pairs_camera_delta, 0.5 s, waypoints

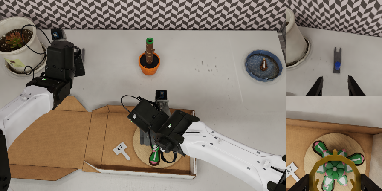R 52 105 790, -1 6 100, 100 -3 1, 75. L -241 -123 858, -14 -47 87, 98 -16 7, 39. Camera 851, 0 -46 -89

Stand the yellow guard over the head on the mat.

R: position x=+1 y=+6 z=+8 rotation rx=+0.2 ry=-0.4 rz=-1.1 grip=-15 | L: position x=+0 y=+1 z=+1 rotation rx=+0.1 ry=+0.5 rz=+0.6 grip=+1
